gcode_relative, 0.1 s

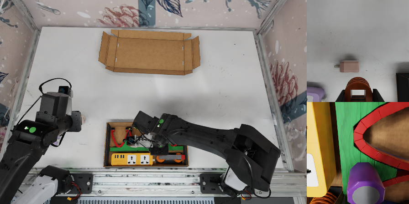R 139 -34 29, -4 10 -99, 100 2 -4, 29. L 225 266 131, 50 1 -87, 0 -100 -1, 33. Camera -12 -4 847, 38 -2 -92, 0 -100 2

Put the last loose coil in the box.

T1 G91 G1 X-0.2 Y0.9 Z-0.1 A0.0 B0.0 C0.0 S0.0
T2 G91 G1 X-0.4 Y-0.1 Z0.1 A0.0 B0.0 C0.0 S0.0
